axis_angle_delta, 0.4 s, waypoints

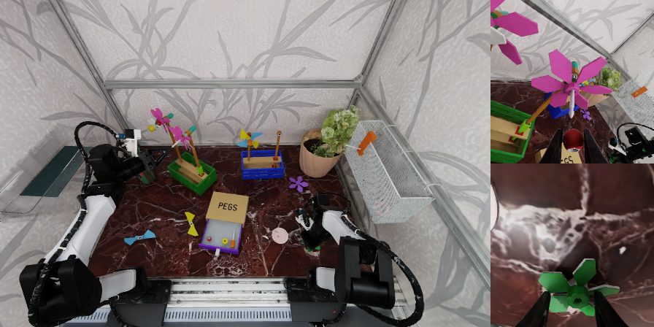R 167 -326 27, 0 0 -100, 46 -89 0, 43. L 374 222 345, 73 -67 -13, -47 -63 62, 18. Camera -134 -61 878, 65 0 -76, -1 -100 0

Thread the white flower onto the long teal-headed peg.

right position: -0.1 -0.1 0.0; rotation: -0.21 -0.12 -0.97 0.6; gripper: 0.0
left position: 0.4 -0.4 -0.4; rotation: 0.44 0.90 -0.07 1.9; gripper: 0.0
